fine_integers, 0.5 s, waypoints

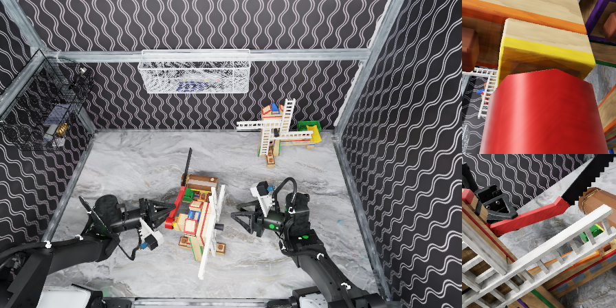R 245 -118 189, 33 93 -17, 80 -37 -47, 45. L 265 91 163, 33 -94 -13, -23 5 -97, 19. Camera -101 -108 914, 62 1 -79, 1 -100 -1
24534,-11800,18929,-17297,-6657,-10144,4521,26544,9133,16296,-6133,22071,-20151,1855

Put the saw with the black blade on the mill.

24543,-11812,18945,-17277,-6675,-10165,4590,26548,8687,16432,-6169,21943,-20205,0
